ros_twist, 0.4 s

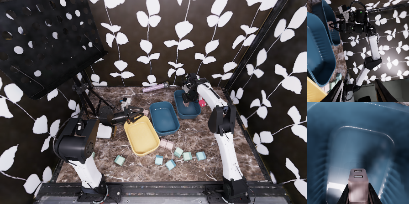R 549 -189 62, 26 7 -96, 26 -96 1, 28. L 355 120 194, 26 -96 3, -15 -1 99, 54. Camera -59 59 789, 64 -1 -77, 0 -100 1

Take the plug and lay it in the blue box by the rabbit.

right_twist: {linear: {x: 0.000, y: 0.000, z: 0.001}, angular: {x: 0.00, y: 0.00, z: 0.00}}
right_gripper: {position: 0.000}
left_twist: {linear: {x: 0.000, y: 0.000, z: 0.000}, angular: {x: 0.00, y: 0.00, z: 0.00}}
left_gripper: {position: 0.054}
